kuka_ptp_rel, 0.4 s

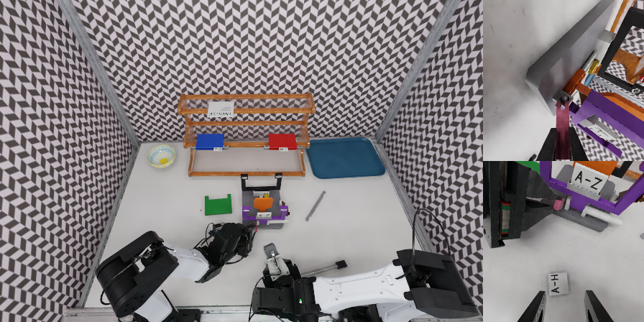R joints 87 90 45 -29 49 56, 142 -23 71, 75 15 -64, 32 -93 17, 40. L joints -48 90 21 41 -7 -114, 267 40 55, 67 -57 -48, 58 -1 82, 13. Camera -104 64 875, 64 1 -77, -1 -100 -2

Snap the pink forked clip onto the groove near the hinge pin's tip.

R: GRIP(40.4)
L: PTP_REL {A1 0.08, A2 0.13, A3 0.01, A4 0.15, A5 0.09, A6 0.05}
L: GRIP(0.0)
